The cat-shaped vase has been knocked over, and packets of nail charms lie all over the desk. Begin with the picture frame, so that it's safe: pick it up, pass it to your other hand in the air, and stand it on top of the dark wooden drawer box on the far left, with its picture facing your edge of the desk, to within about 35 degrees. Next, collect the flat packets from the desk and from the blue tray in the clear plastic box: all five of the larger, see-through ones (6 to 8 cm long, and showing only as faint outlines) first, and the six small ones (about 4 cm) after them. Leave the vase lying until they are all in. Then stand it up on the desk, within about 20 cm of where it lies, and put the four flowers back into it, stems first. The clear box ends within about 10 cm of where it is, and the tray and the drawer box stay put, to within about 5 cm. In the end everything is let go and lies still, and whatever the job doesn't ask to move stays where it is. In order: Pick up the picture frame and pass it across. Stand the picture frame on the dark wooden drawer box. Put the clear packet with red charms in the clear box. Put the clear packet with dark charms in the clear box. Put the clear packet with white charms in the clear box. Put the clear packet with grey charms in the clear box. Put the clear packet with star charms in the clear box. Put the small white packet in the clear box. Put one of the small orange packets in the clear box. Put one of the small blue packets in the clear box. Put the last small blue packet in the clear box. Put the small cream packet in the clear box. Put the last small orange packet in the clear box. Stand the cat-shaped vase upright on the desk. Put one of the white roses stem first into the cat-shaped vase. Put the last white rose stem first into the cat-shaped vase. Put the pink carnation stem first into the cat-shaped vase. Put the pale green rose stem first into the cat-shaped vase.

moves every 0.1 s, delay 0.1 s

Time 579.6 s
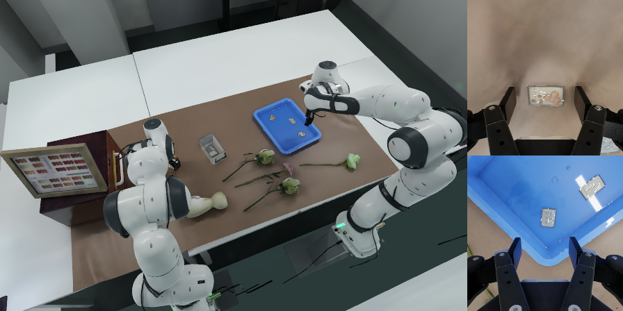C559 R592756458502600499520500598058e635646356 L418786406500600500417501555059e443659308

L502503499499500500464
L502504498499500500477
L502504498499500500477
L502504498499500500477
L502504498
L502504498
L502504498
L502504498
L502491498
L502477499
L505457501
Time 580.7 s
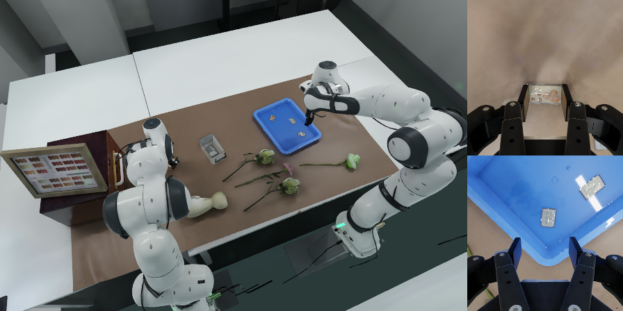C559 R592756458502600499520500598058e635646356 L418785406501600499417501555039e444658307

L506437506501501501490
L520427517502505501490
L533426525503508502490
L550441533503512502490
L560458539503515503490
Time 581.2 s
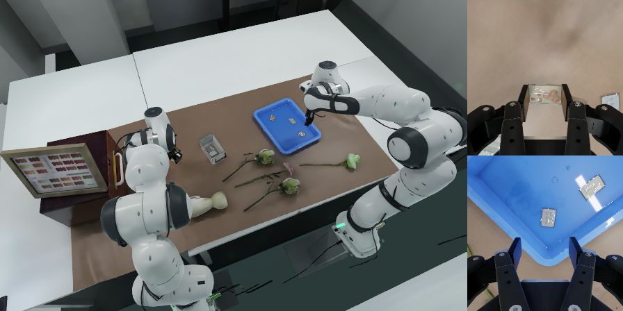C559 R592756458502600499520500598058e635646356 L427768407503600498420504560039e446655302

L565475543502516503490
L566485547502517504490
L563494550501517504490
L561499553501517504490
L548501549501514504490
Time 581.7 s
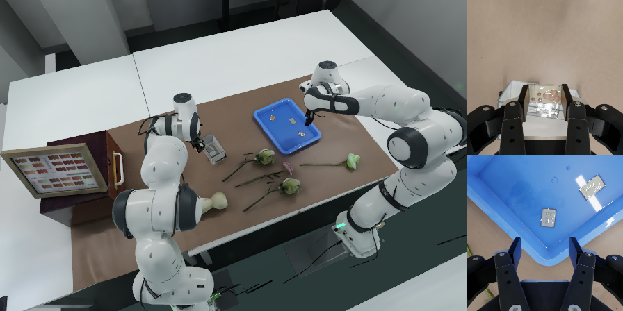C559 R592756458502600499520500598058e635646356 L456761418503600498435504576039e452656305

L536501545502512503490
L515498535502507503490
L500494527503504503490
L491491520503502504490
L488488517503501504490
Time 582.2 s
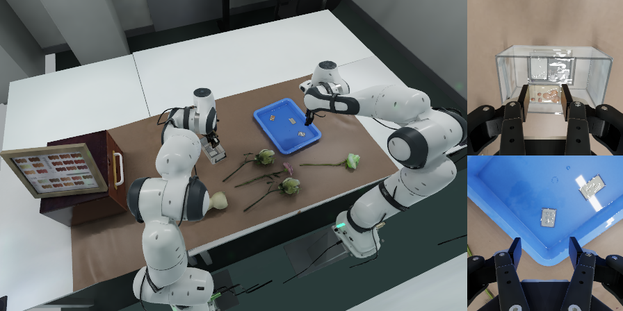C559 R592756458502600499520500598058e635646356 L471764426503600497444504583039e455662314

L488488515503501504490
L489489515502501503490
L491491513502500503490
L493495510
L496500506
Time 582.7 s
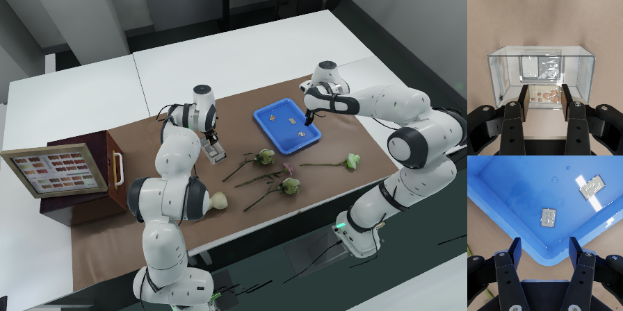C559 R592756458502600499520500598058e635646356 L469761429501600499445501584039e455663315

L499503503
L501503500
hold
hold
L501498499
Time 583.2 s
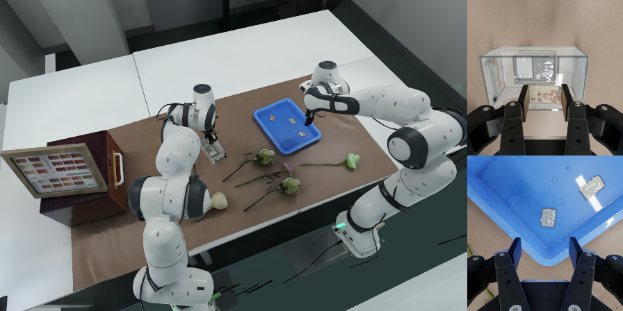C559 R592756458502600499520500598058e635646356 L468762430500600499445501584039e455664316

L501498499
L501498499
L501499499
L501499498
L501499498
L501499498
L501499498
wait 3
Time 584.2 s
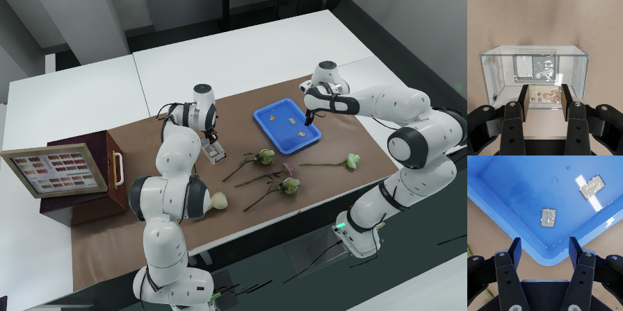C559 R592756458502600499520500598058e635646356 L468762431500600499445500583039e455664316

hold
L499508499
L499517498
L499530498
L500541500
L500543501
L500541503
L500529505
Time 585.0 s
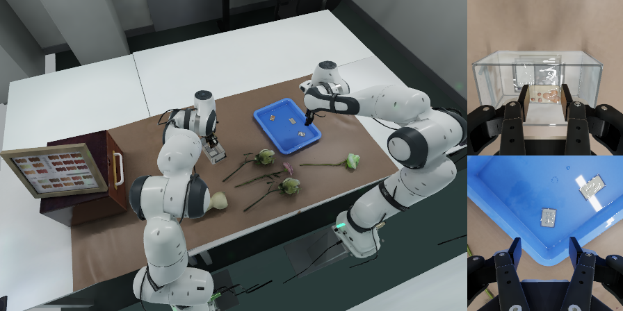C559 R592756458502600499520500598058e635646356 L468770429500600499445501583038e455664317

L499518505
L499510505501500500514
L499506505501500500510
L499505505501500500510
L499505505
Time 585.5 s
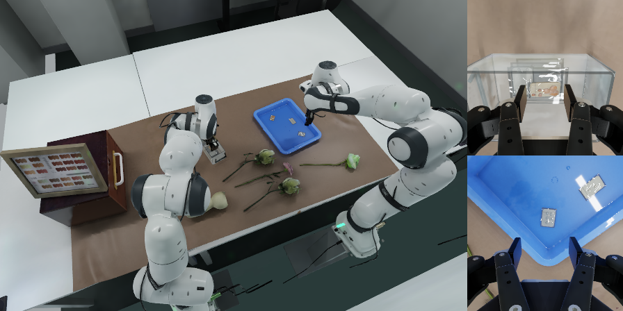C559 R592756458502600499520500598058e635646356 L468775429500600499445501583047e455666319

L499505504
L499505503
L499505502
L499503502
hold
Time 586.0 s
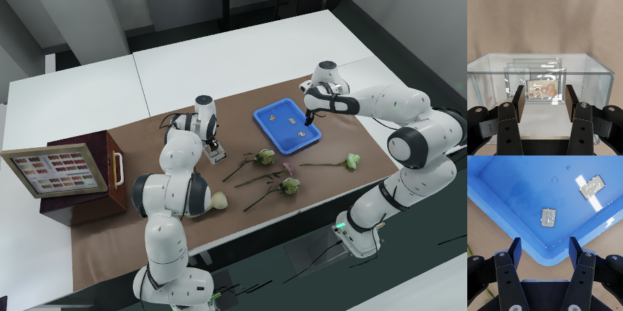C559 R592756458502600499520500598058e635646356 L468776430500600500445500583048e455666319

hold
L501498501
L501484501
L501470501
L493453501499504500500
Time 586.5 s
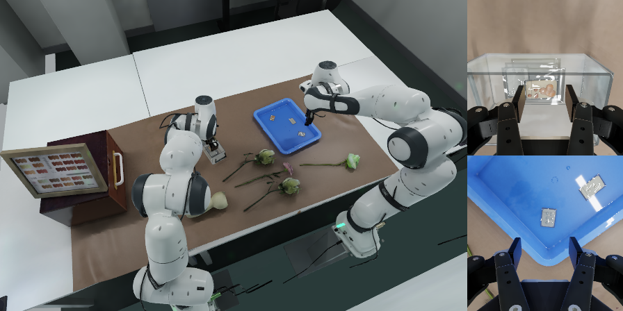C559 R592756458502600499520501598058e635646356 L468776431500600500445500583048e455666319

L485440497499507500500
L458451496498519500510
L435469496498529499510
L417490496498536499517
L410505497498539499508
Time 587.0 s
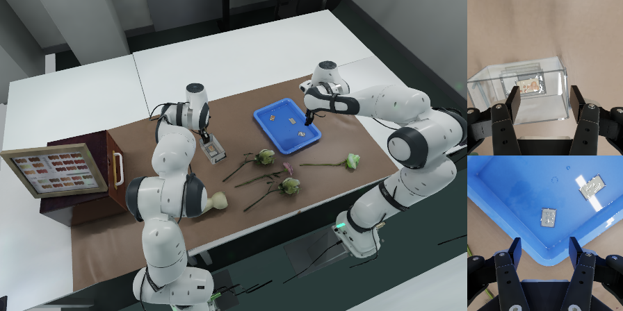C559 R592756458502600499520501598058e635646356 L456761433499600501461499592058e452664316

L412513498498541499510
L418518499498541498500
L424524503499540498500
L427528506499539498500
L449540508500529498500
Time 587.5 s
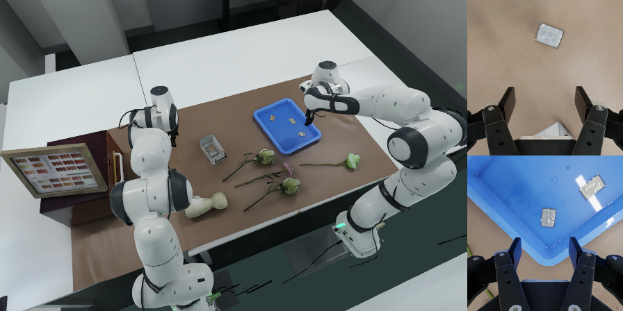C559 R592756458502600499520501598058e635646356 L421766431499600499509501600069e442666318

L468550508500520498500
L489549507500512498500
L501543506500507498500
L505530505500505498500
L504520503500504499500
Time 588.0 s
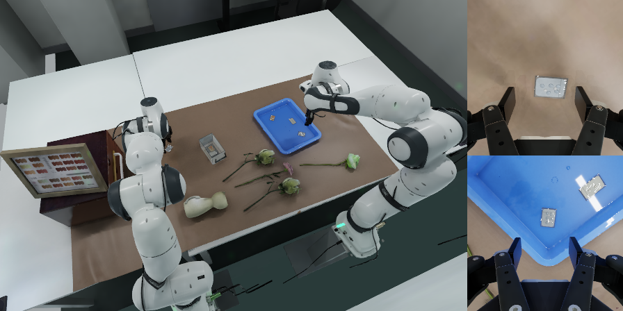C559 R592756458502600499520501598058e635646356 L410783432499600499528501596069e436672324

L502509502500503499500
L501502501
hold
hold
hold
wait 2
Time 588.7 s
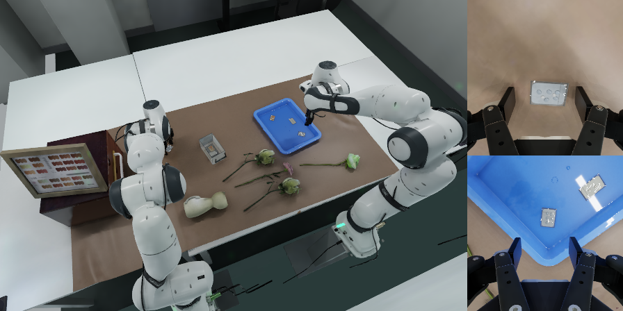C559 R592756458502600499520501598058e635646356 L410787432499600499530501596069e436674325

hold
hold
hold
hold
hold
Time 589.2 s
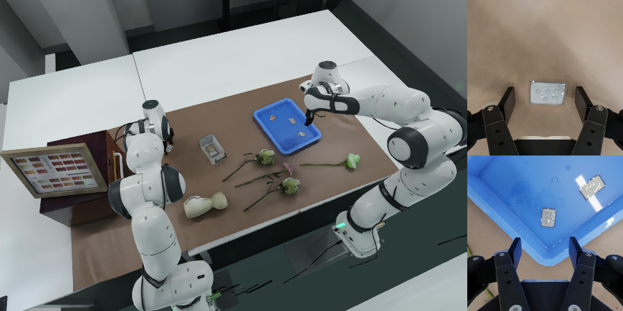C559 R592756458502600499520501598058e635646356 L410786433500600499531501595069e435674325

hold
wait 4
L500500500500500500460
L500500500500500500460
L500500500500500500460
L500503499500500500464
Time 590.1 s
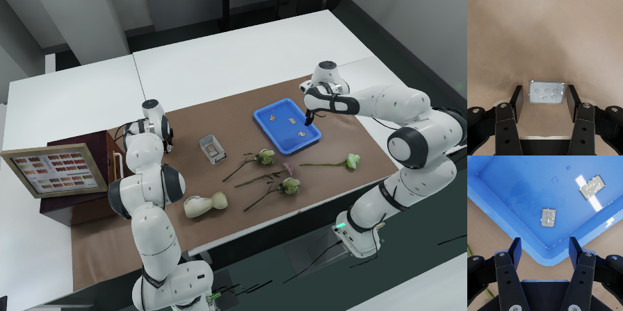C559 R592756458502600499520501598058e635646356 L410786433500600499531500595046e435674325

L501501497500500500476
L501501497500500500477
L501501497500500500477
L501501497
L501501497
L501501497
L501501497
L501486497
L501471497
L507451496500497500490
L513433495499495500490
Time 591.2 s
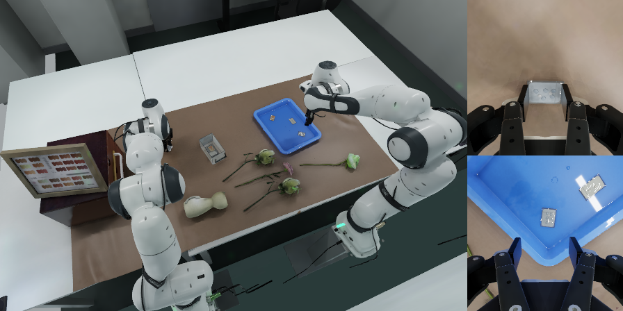C559 R592756458502600499520501598058e635646356 L410784433500600500531500595039e436673324

L534428493499486500490
L553432491500477500490
L575451488500469500490
L587468485500464499490
L592484480499461499490
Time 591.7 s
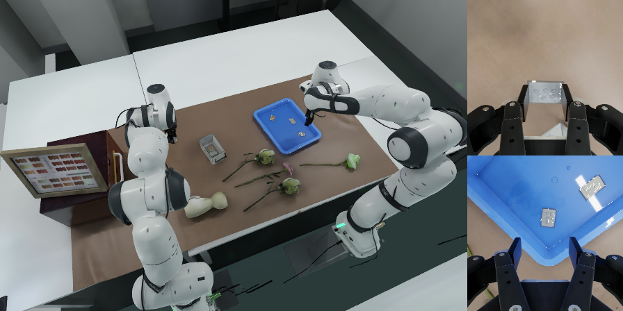C559 R592756458502600499520501598058e635646356 L425762432499600500510500599039e442665317

L592492478499459499490
L588497478500459499490
L586498479500460499490
L570498483501466499490
L556498487501472499490
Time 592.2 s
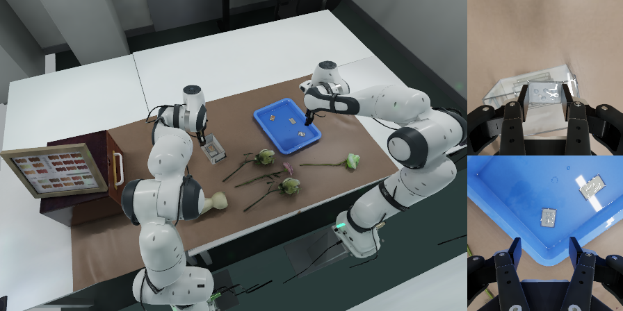C559 R592756458502600499520501598058e635646356 L461761427499600498463501593039e452662313

L531496492502481499490
L513495495502488499490
L502493497502493499490
L499492497501495499490
L499492497501496499490
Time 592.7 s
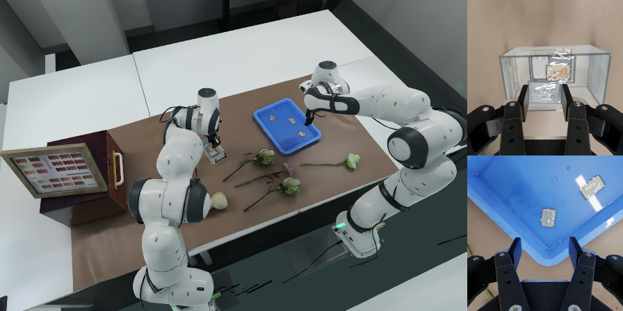C559 R592756458502600499520501598058e635646356 L472763425499600498448501585039e456661312

L500492497501496499490
L500493497501497499490
L501495497
L502498498
L503500500
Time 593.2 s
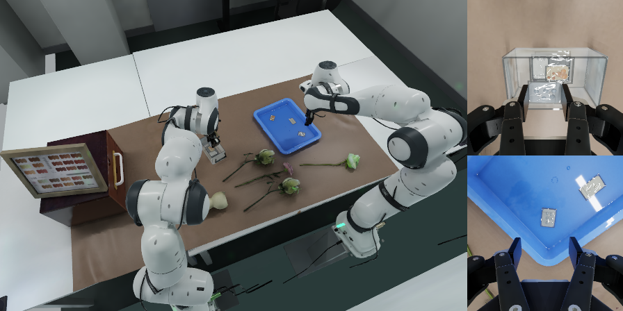C559 R592756458502600499520501598058e635646356 L471760425499600499445500583039e456660311

L503502501
L503502502
L502502502
L501501502
L500501502
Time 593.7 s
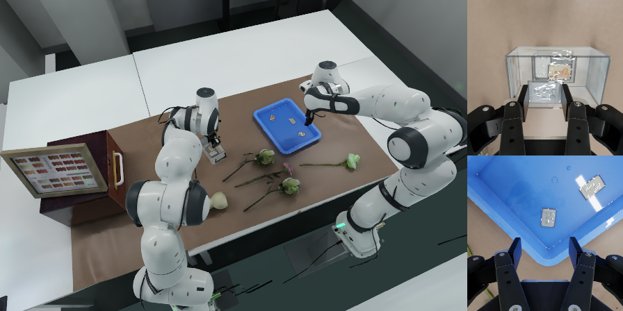C559 R592756458502600499520501598058e635646356 L472760424500600499445500583039e456660311

L500501502
L500501502
L500501502
L500501502
L500510502
L500519503
L500532503
L499541503
L499540502
L499536502
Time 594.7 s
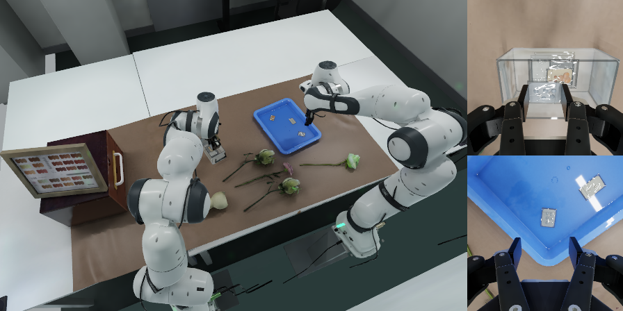C559 R592756458502600499520501598058e635646356 L472768425500600500444500583039e456661313

L499522501
L499510501
L500502500500500500514
L500498500500500500510
L500498500500501500510
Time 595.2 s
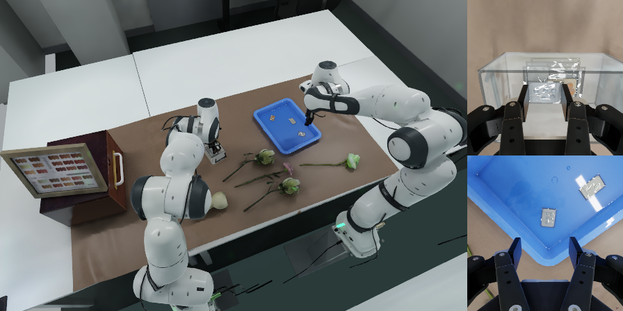C559 R592756458502600499520501598058e635646356 L471776425500600499444501583042e456664316

hold
hold
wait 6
L500484499
L500470499
L497450497
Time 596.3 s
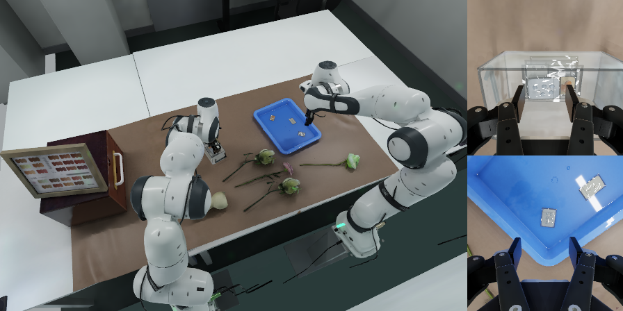C559 R592756458502600499520501598058e635646356 L471774426500600500445500583049e456663315

L495436494
L480430486
L465429478
L450433471
L442437467
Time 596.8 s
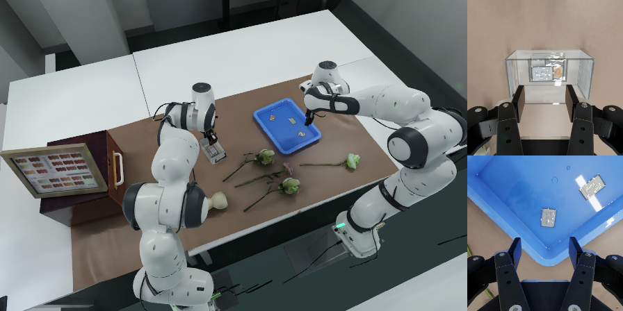C559 R592756458502600499520501598058e635646356 L466751424499600500445499584049e455658307

L440440463
L441443461
L442445459
L443446459
L443447460
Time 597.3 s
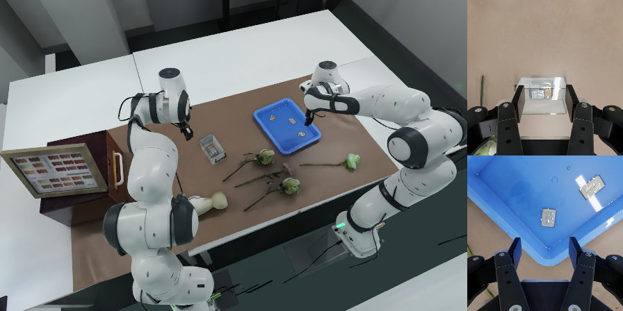C559 R592756458502600499520501598058e635646356 L443726412499600500445499584049e450651293

L443447461
R500513501 L442446463
R500525501 L441445465
R500543502 L440445467
R500558503 L439446468
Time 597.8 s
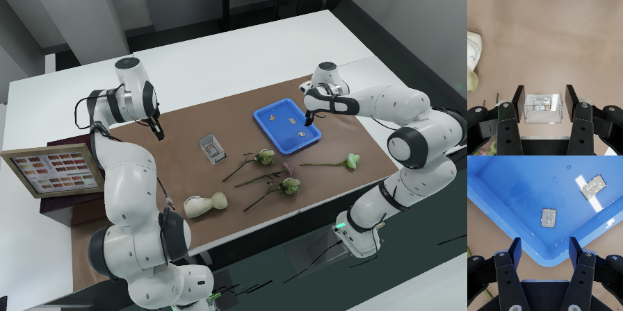C559 R592758458501600500520500598058e635646357 L421704397500600500445500584049e447648282

R500567504 L438447468
R500569505 L437447468
R499559505 L437448469
R499547505 L438449470
R498534505 L447458478
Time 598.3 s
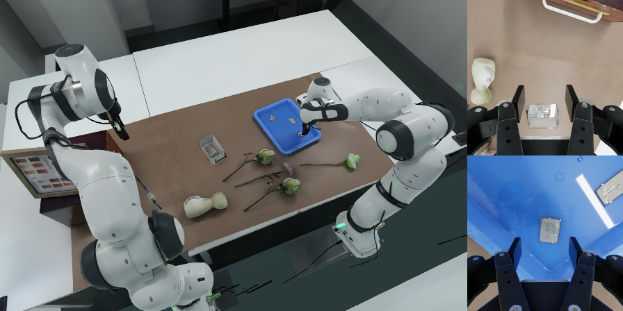C559 R592778458502600499520500598058e630649365 L397683383500600501446499584049e444648279

R498525504 L456468487
R497516503 L472484499
R497510502 L484496507
R497508502 L492503510
R497507502 L495505509
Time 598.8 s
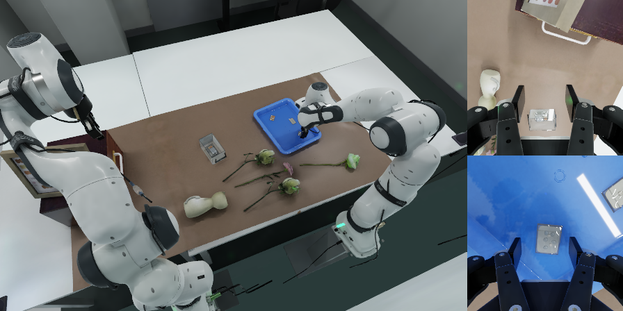C559 R593784458502600499520500598058e628651369 L385672376500600501446499584049e441648282

R497507502 L495503506
R497507502 L496500502
R498507501 L498498499
R498506501 L500497498
R499504501 L502498497
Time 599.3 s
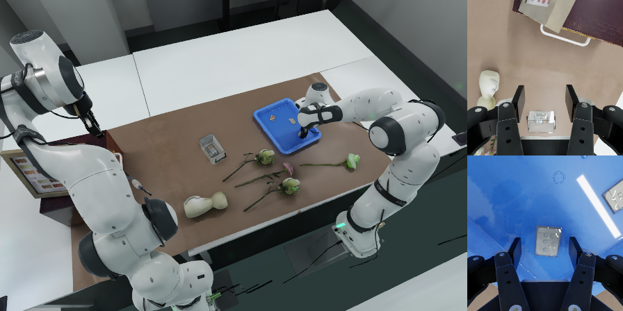C559 R592785459502600499520500598058e628651370 L384673378500600499445501584049e440650287

R499501501 L502499498
L502501498
R499498501 L502501498
R499498501 L502501498
R499498501 L502501498
R500498501 L502501498
R500498501 L502501498
R500498501 L502501498
R500498501 L502501498
L501501498
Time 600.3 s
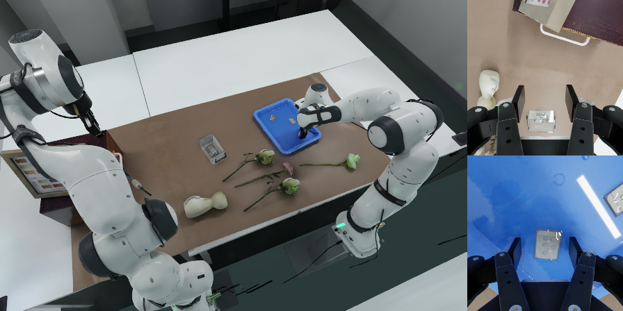C559 R592786459501600499520500598058e627652371 L384672378500600499445501584049e440650286

hold
hold
hold
hold
L499500502
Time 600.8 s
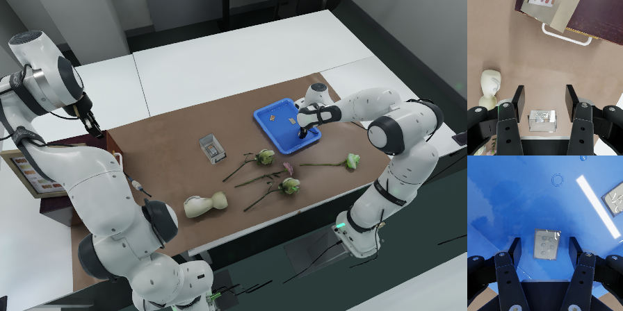C559 R592786459501600500520500598058e627652371 L385673377501600499445501584049e440649285

L499500502
L499500502
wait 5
R500485500
R500471500
R500451500
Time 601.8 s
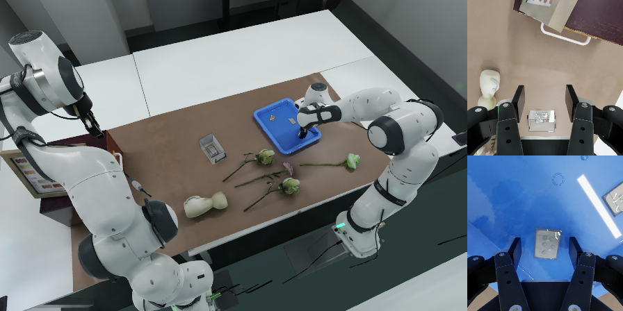C559 R592785459502600499520501598058e628651370 L384673378500600499445501584049e440649285

R500435499
R505429505
R510430512
R516448522
R520467529
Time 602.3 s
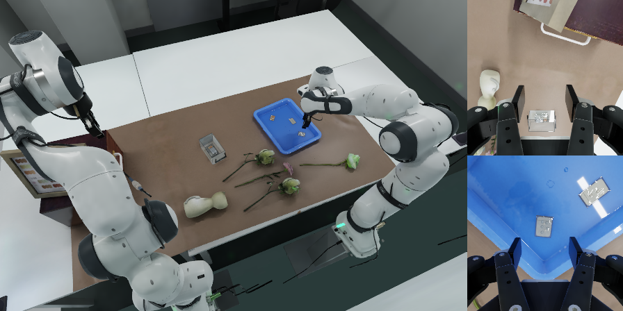C559 R591763461500600498520502598058e632648362 L384673378500600499445501584049e440649285

R517487524
R512500516
R506506509
R502509506
R502508506
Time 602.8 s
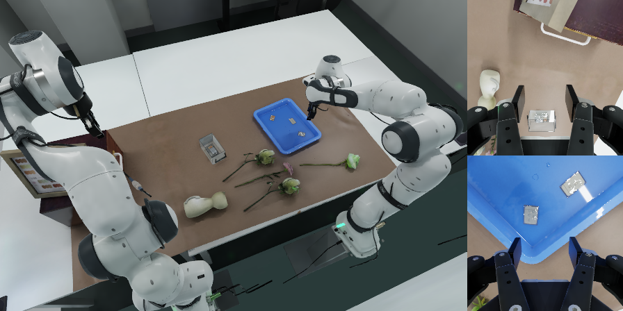C559 R595755467500600499520501598058e634648362 L384673378500600499445501584049e440649285

R502506506
R502505506
R502503505
R502502504
R502500502
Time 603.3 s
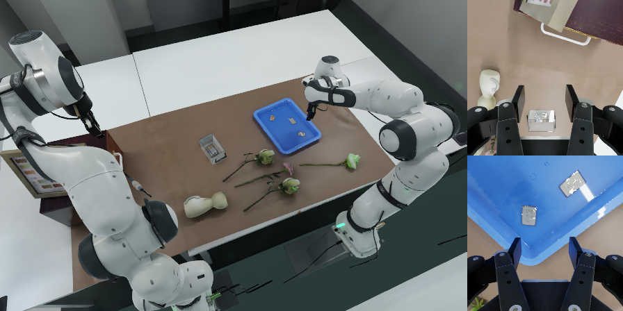C559 R595757468500600498521502598058e633648363 L384673378500600499445501584049e440649285

hold
hold
hold
hold
hold
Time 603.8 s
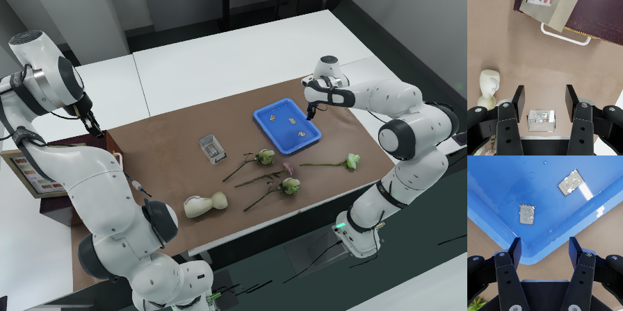C559 R596757468502600499520501598058e632648364 L384673378500600499445501584049e440649285

hold
R497509492
R493519484
R489537474
R487551464
R490560469
R494563477
R499553488
